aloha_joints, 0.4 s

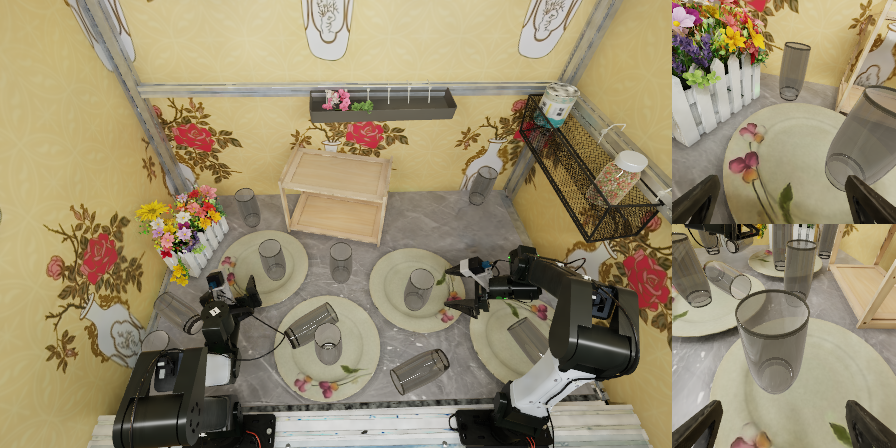R joints -16 97 54 -50 -67 -96, 296 -231 113, 23 89 -39, 97 -24 2, 90. L joints 3 78 4 61 -2 -10, 327 331 104, 97 10 -22, 13 -98 14, 91. Camera -125 61 887, 64 0 -77, -2 -100 -1
[0.053, 1.358, 0.076, 1.061, -0.037, -0.167, 1.00, -0.273, 1.687, 0.936, -0.880, -1.171, -1.670, 0.99]

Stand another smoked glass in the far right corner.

[0.053, 1.358, 0.076, 1.061, -0.037, -0.167, 1.00, -0.267, 1.651, 0.937, -0.934, -1.216, -1.651, 1.00]
